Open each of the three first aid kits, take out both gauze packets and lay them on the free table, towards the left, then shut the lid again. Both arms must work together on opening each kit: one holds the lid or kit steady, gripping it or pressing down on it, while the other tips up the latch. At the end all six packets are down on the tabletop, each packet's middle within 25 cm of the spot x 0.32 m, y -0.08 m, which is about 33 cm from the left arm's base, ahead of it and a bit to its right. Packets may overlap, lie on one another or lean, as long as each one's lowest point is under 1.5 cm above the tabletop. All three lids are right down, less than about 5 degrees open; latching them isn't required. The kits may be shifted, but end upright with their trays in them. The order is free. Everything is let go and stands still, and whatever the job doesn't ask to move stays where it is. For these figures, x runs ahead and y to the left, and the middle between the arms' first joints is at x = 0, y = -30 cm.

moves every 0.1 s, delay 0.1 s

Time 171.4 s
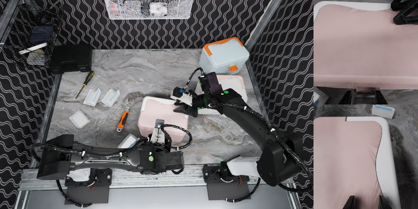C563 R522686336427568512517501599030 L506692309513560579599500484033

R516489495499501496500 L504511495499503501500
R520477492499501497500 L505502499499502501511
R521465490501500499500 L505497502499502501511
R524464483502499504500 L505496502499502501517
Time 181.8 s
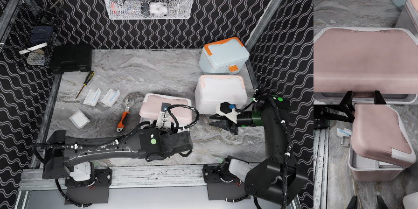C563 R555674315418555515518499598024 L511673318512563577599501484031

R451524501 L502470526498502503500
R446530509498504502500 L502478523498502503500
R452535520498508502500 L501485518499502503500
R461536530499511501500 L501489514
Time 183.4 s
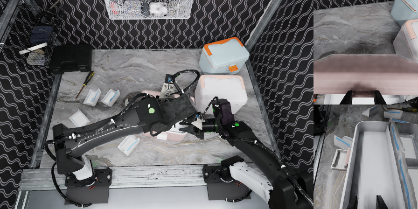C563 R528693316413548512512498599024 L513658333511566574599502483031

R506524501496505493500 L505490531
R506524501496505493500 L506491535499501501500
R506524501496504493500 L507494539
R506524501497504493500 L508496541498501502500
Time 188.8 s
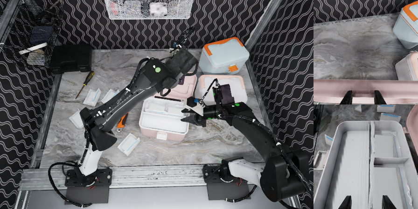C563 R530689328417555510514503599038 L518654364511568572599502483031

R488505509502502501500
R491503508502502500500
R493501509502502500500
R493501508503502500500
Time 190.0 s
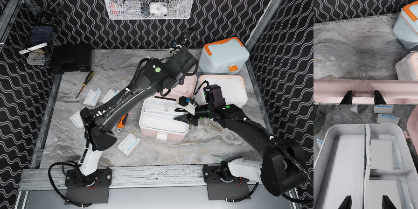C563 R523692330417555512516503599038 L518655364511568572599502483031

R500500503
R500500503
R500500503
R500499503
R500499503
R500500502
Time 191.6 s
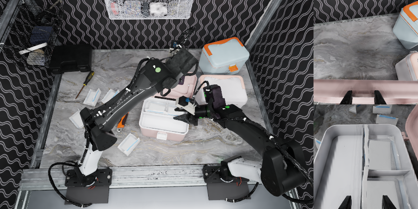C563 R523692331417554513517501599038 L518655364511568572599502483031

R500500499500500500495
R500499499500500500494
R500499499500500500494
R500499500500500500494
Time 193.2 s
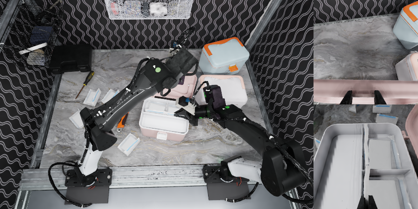C563 R523692331417555513517502599003 L518655364511568572599502483031

hold
hold
hold
R500498500500500501507
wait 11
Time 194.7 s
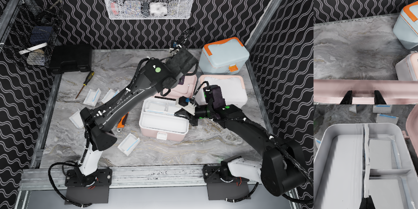C563 R523692331417555513517502599001 L518655364511568572599502483031

R500487498
R500475496502500501500
R499464492508500499500
R498459489514500498500
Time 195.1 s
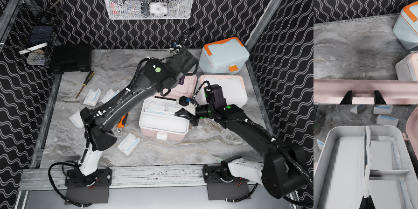C563 R523689330417554514517501599001 L518655364511568572599502483031

R498463486516501496500
R499467485516502495500
R499469487516503494500
R499468488516504494500
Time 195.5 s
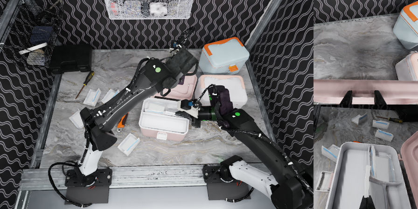C563 R522677324416551521515484598001 L518655364511568572599502483031

R511472489511504494500
R524477492507506494500
R548486493498506494500
R564494492491504493500
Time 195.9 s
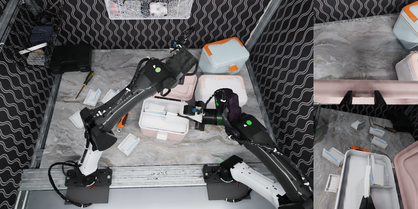C563 R525667319418549528516472595001 L518655364511568572599502483031

R572498486485501494500
R568500473481494496500
R538505469483489499500
R510505466488486502500
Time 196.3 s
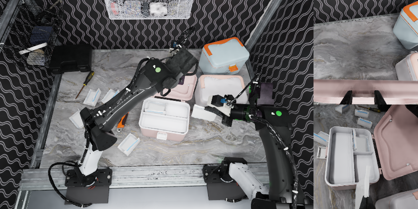C563 R551663324426558535528479594001 L518655364511568572599502483031

R492502468494486503500
R492495478498492503500
R495496487499495502500
R497496492499497501500
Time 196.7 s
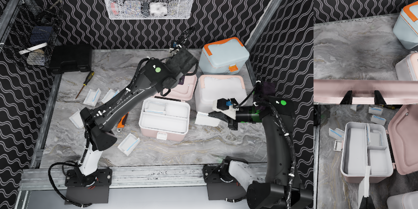C563 R552665318423559523518486597001 L518655364511568572599502483031

R498497493
R498497494
R498497495
R498497495
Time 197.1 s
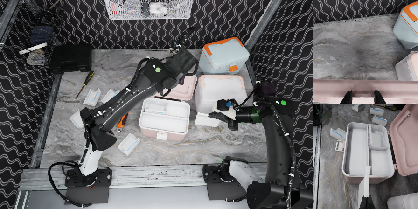C563 R552665317422559522517485597001 L518655364511568572599502483031

R498497495
R499497495
R499497495
R499497495
R498497495
R498497495
R498497495
R499497495
R499497495
R498497495
R498497495
R498497495
R499497496
R499497496
R499497495
R473487501503500507500
R448478506509501513500
R428477509511502517500
R426478520509507518500
R426483533507512517500
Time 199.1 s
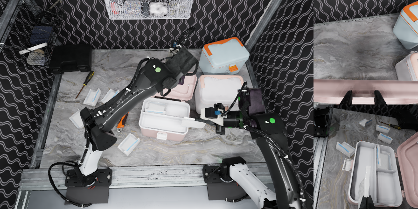C563 R535661311415549519508477597001 L518655364511568572599502483031

R424488541507515516500
R423488541509516516500
R422485541511516517500
R423484541513515518500
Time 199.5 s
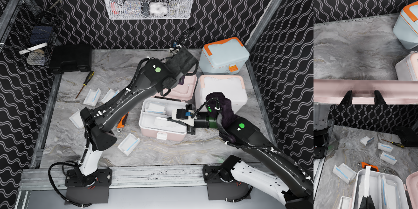C563 R509663313410540518509476597001 L518655364511568572599502483031

R424485539514514519500
R429488541513514513500
R431491542511515506500
R434493549509517499500
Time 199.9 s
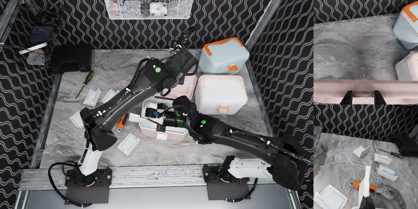C563 R484670320409533524515471595001 L518655364511568572599502483031

R437507551506518492500
R442522553504518486500
R445533552502517482500
R447539550501517479500
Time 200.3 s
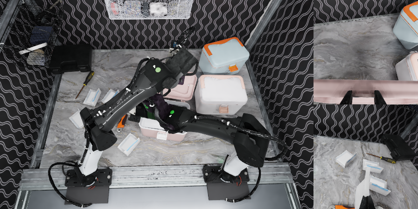C563 R460673334415538535523466591001 L518655364511568572599502483031

R448542548500516477500
R452546543500515476500
R456550539499515475500
R471556521500512478500
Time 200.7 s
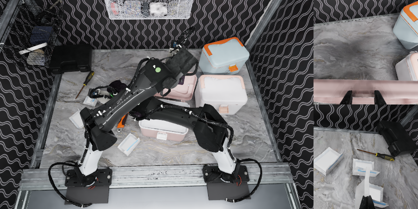C563 R439682348427552544527462589001 L518655364511568572599502483031

R483561505501510482500
R496564488502507485500
R495557482504506491500
R494550482500505497500
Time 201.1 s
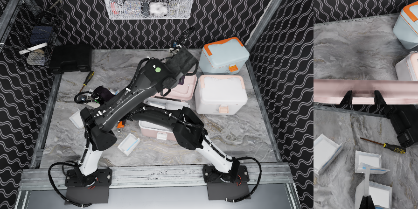C563 R432698348438563547525459588001 L518655364511568572599502483031

R492546483496506502500
R493547487490506503500
R496555487486505502500
R499560489483504501500
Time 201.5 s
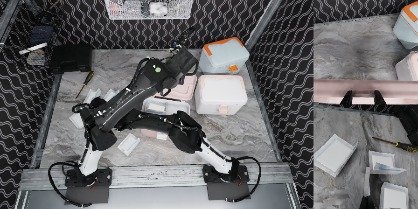C563 R428704341436562546528463589001 L518655364511568572599502483031

R502559490481503501500
R500539495487503502500
R498520499493503503500
R498512503497503502538
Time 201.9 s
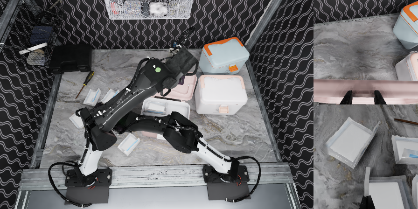C563 R429717336437569535528478593001 L518655364511568572599502483031

R499512505499503501538
R500513506500503500522
R501513507501503500500
R501513507501503500500
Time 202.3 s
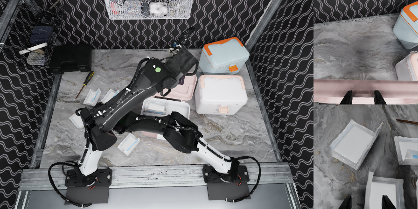C563 R428717336435569533528481594038 L518655364511568572599502483031

R501513507501503499500
R502514507501503499500
R502514507501503499500
R505493504498503500500
R507472501496503501500
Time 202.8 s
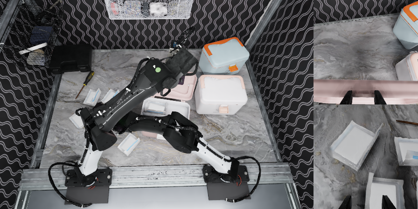C563 R428716335435569533528482594038 L518655364511568572599502483031

R512453498494503502500
R514430497493503504500
R530424494496503506500
R547431490498502505500
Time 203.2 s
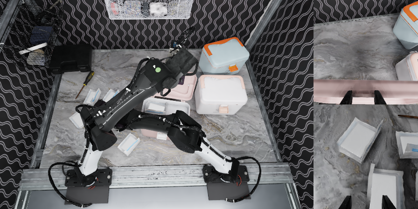C563 R432709333436572527529489595038 L518655364511568572599502483031

R567453484
R573469483499501500500
R573478483
R571476484501500501500
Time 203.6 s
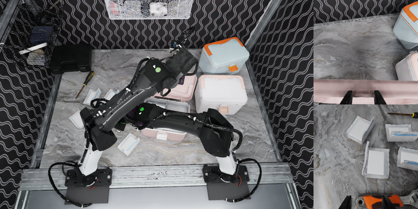C563 R454694326436573524529494596038 L518655364511568572599502483031

R570472484502499502500
R570469484502499503500
R573474487502498502500
R576481489501497500500
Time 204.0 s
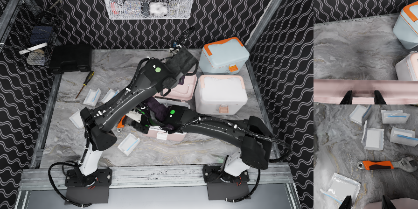C563 R478685321434572523529496596038 L518655364511568572599502483031

R578488496500495500500
R579493499499493500500
R579497504499491503500
R576499506499488506500
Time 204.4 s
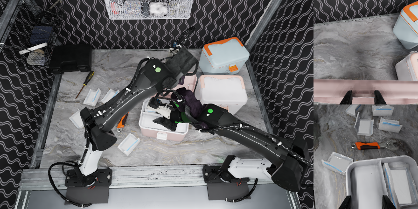C563 R504678323431568523530497595038 L518655364511568572599502483031

R564503509500486513500
R551505510501484518500
R515513504502483518500
R485516501503485516500
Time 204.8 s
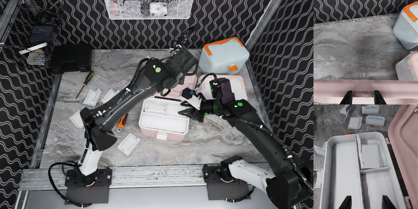C563 R528678331423560522529502596038 L518655364511568572599502483031

R465517498504487512500
R464512505506493510500
R470506510506498508500
R476505512505501507500
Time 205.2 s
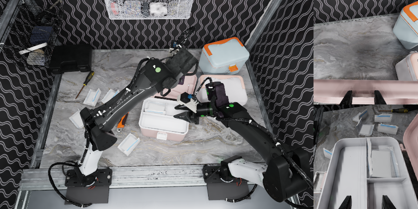C563 R521684330414550512516504599038 L518655364511568572599502483031

R483503512504502505500
R488504510503502503500
R493503509502502501500
R496505507
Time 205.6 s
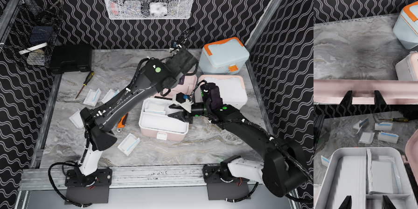C563 R516684331411544512515502599038 L518655364511568572599502483031

R498506505
R499506504
R499507503
R499507503
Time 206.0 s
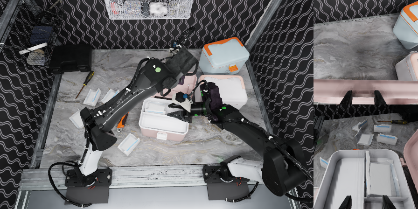C563 R515684332411543513515502599038 L518655364511568572599502483031

R499507503
R499507503
R499507503
R500507503
R500507503
R500507503
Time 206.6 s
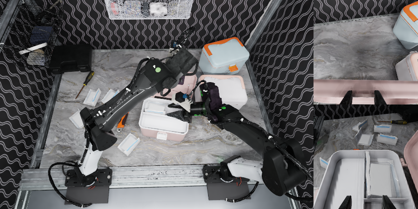C563 R515684332411543513515502599038 L518655364511568572599502483031

R500506502
R500504502
R500504502
R500503502
R500503502
R500503502
R500503502
R500504502
R500503501
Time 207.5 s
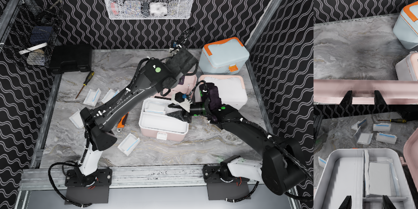C563 R515685332411544514516502599038 L518655364511568572599502483031

hold
hold
hold
R491505502
R484509503
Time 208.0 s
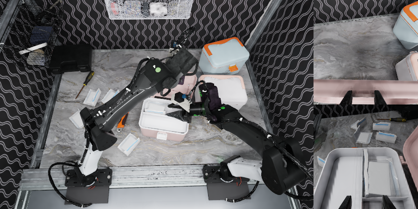C563 R515686332412545514516502599038 L518655364511568572599502483031

R484509504
R486508506
R488504507
R487504506
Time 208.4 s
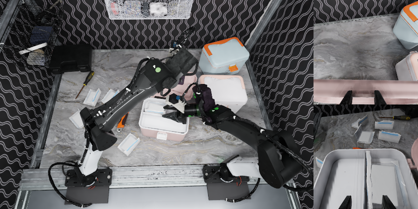C563 R510689332412546512515503599038 L518655364511568572599502483031

R491503505
R493502505
R494501505
R492502504
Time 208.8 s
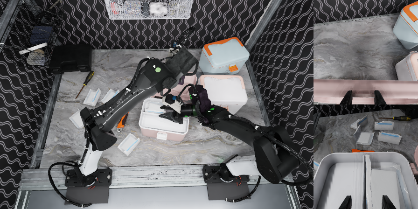C563 R506691333412545513516502599038 L518655364511568572599502483031

R492503504
R492503505
R494501505
R496499504
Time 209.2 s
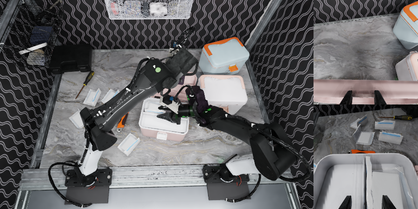C563 R504692333412546513516503599038 L518655364511568572599502483031

R498496504
R499496503
R499497503
R499497503
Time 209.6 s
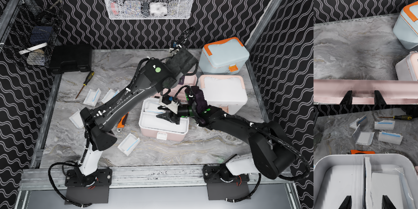C563 R504693334412546514516502599038 L518655364511568572599502483031

R499497503
R499497503
R499497503
R499497502
R499497502
R499497502
R499497502
R499497502
R499497502
R499497502
R499497502
R499498502
R499498502
R499498502
R499498501
R500498501
R500498501
R500498501
R500498501
R500498501
R500498501
hold
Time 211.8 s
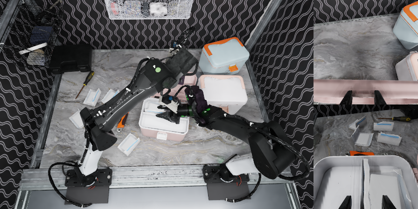C563 R503692334412545514517502599038 L518655364511568572599502483031

hold
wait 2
R500500500499499500495
R500500500499499500495
R500501499499499500494
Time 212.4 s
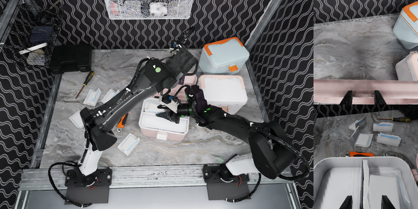C563 R503691335412545514517501599035 L518655364511568572599502483031

R500503497499499499494
R501504497499499499494
R501504497499499499494
R501504497498499499494
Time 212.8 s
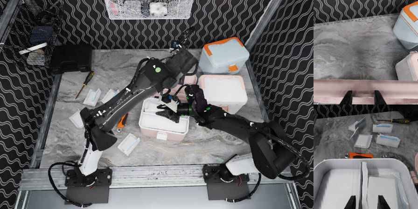C563 R503691335412544514517501599027 L518655364511568572599502483031

R501504497498499499494
R501504497498499499494
R501504497499499500494
R501503497499499500494
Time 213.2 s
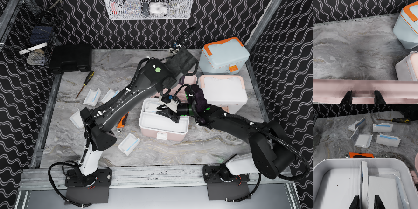C563 R503691335412545514517501599018 L518655364511568572599502483031

R501503497499499500494
R501503497499499500494
R501503497499499500495
R501503497499499500495
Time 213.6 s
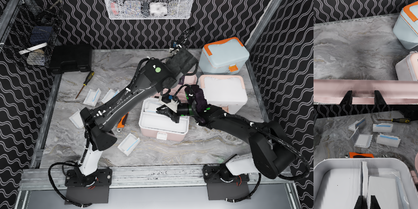C563 R503691335412545514517501599009 L518655364511568572599502483031

R500503497499499500495
R500503497
R500503497
R501503497
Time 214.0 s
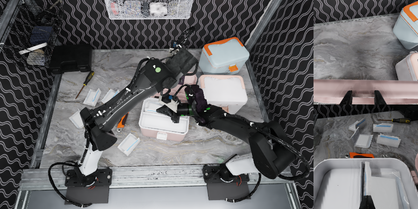C563 R503691335412545514516501599001 L518655364511568572599502483031

R501503497
R501503497
R500503497
R500504497
R501503498
R501503498
R501503498
R501504498
R501503498
R501504498
R501504498
R501504498
R500504498
R500504498
R501504498
R501503498
R501503498
R501503498
R501504498
R501504498
R501503498
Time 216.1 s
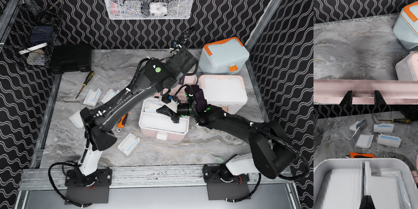C563 R503691334411544514516502599001 L518655364511568572599502483031

R501503499
R501503499
R501503499
R500503499
R500503498
R500492495503500498500
R500481493507500498500
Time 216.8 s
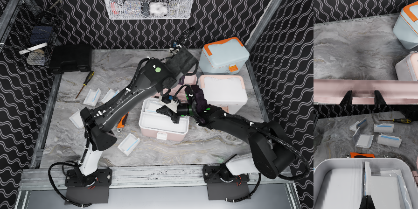C563 R503691334411544513516502599001 L518655364511568572599502483031

R500471488514501496500
R498464484521501496500
R497463480523501495500
R497468479523501495500
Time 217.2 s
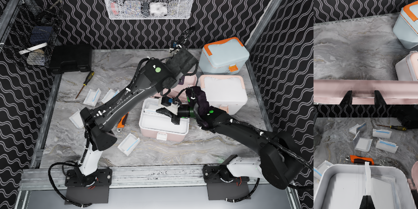C563 R502684330412543519515488598001 L518655364511568572599502483031

R500474481522504494500
R502478483521505493500
R511480485518506493500
R520481488515507493500
